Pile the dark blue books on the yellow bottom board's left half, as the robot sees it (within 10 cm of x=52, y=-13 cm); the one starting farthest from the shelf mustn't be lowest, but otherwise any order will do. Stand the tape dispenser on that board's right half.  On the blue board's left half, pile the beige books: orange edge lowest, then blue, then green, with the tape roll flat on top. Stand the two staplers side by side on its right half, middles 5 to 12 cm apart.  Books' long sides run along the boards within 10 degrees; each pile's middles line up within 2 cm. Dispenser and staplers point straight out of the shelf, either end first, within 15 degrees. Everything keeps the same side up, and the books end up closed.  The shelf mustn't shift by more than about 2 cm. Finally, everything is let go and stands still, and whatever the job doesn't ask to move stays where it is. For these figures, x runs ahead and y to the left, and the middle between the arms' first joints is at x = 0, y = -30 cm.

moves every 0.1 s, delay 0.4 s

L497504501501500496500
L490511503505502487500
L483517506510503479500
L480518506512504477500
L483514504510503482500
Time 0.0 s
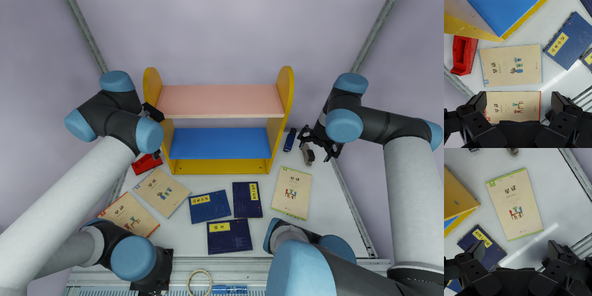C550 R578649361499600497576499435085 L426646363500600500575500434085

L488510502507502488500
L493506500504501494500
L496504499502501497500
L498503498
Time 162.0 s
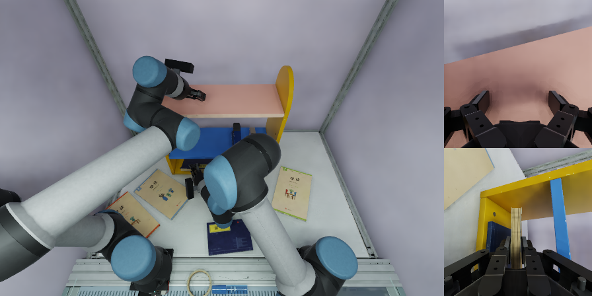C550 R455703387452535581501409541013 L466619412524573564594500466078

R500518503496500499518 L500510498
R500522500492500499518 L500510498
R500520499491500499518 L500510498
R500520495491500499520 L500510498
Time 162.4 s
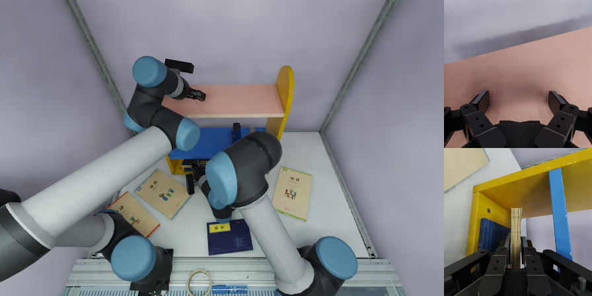C550 R455703392453535581501409541013 L466619412524573564594500466078

R501518491492500499519 L500510498
R501513485494500499500 L500510498
R501509480496500500500 L500510498
R501506479 L500510498
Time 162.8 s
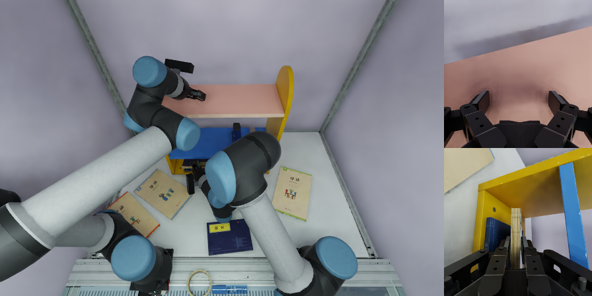C550 R455708392453540579500411545029 L466619412524573564594500466078

R501504477 L500510498
R501502476 L500510498
R501501477 L500510498
R507501482 L500510498
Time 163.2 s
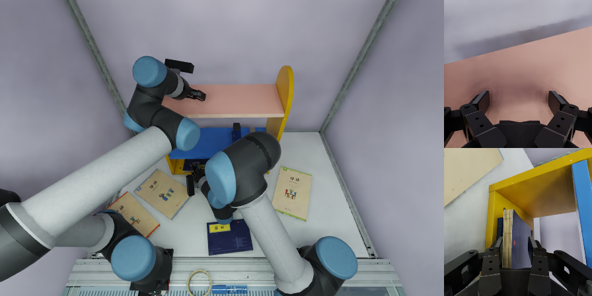C550 R455710389453543577500413549033 L466619412524573564594500466078

R513501488 L500510498
R518502493 L500510498
R522502496 L500510498
R524502498 L500510498
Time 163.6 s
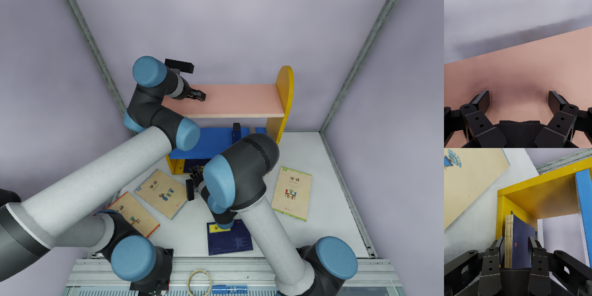C550 R455711384453544577501413550033 L466619412524573564594500466078

R525502499 L500510498
R522502499 L500510498
R517502505 L500510498
R511502511 L500510498
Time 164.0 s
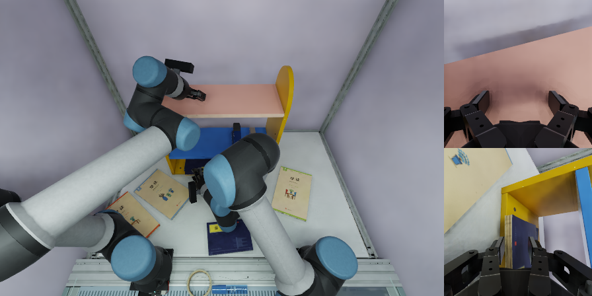C550 R459711382453543577501413550033 L466619412524573564594500466078

R507502517 L500510498
R504502520 L500510498
R502502523 L500510498
R502503524 L500510498
